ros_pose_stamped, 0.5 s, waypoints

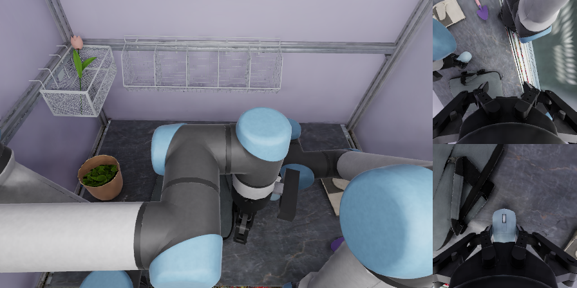R 390 -131 60, -1 0 -100, 48 -88 0, 52. L 140 1 320, 0 -2 -100, -96 28 -1, 85. Camera -101 80 862, 64 -2 -77, 0 -100 3
right_pose: {position: {x: 0.3901, y: -0.1305, z: 0.0602}, orientation: {x: -0.969, y: -0.248, z: 0.003, w: 0.002}}
right_gripper: {position: 0.0524}
left_pose: {position: {x: 0.1402, y: 0.0008, z: 0.3199}, orientation: {x: 0.599, y: -0.800, z: 0.009, w: 0.005}}
left_gripper: {position: 0.0850}

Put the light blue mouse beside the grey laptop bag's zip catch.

right_pose: {position: {x: 0.3980, y: -0.1284, z: 0.0618}, orientation: {x: -0.975, y: -0.224, z: 0.003, w: 0.002}}
right_gripper: {position: 0.0124}
